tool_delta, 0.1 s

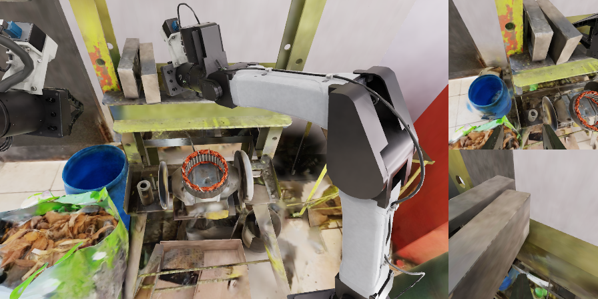R -114 344 549, -59 38 71, 78 1 63, 0. L -250 287 332, 8 57 82, 100 -1 -9, 38. Camera 1374, 5 75 66, 100 -7 0

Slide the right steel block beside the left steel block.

R477469519508495497500 L500500500500500500499
